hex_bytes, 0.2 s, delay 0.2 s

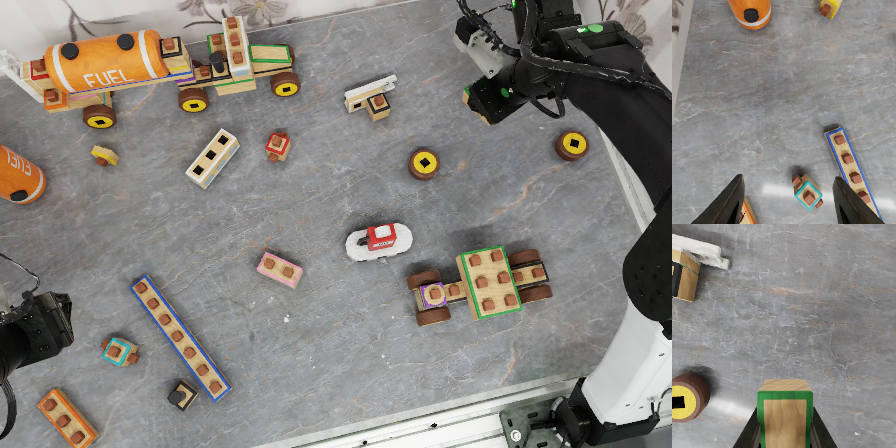R 231 670 390, -16 93 32, 81 -6 58, 31. L -373 603 53, -16 87 47, 95 0 32, 65. Camera 759, 0 96 27, 100 0 0

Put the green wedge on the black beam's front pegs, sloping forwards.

6FA73F73F8CF7CD669FFF8008008008008008004BE
